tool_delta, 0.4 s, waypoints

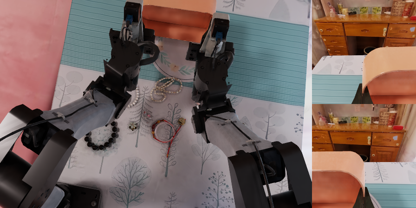R 134 629 285, 15 15 98, 99 0 -15, 2. L -40 628 312, 15 20 97, 99 1 -16, 2. Camera 751, 0 99 15, 100 0 0

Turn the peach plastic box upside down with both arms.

R466505499498512500498 L468504507499512501498
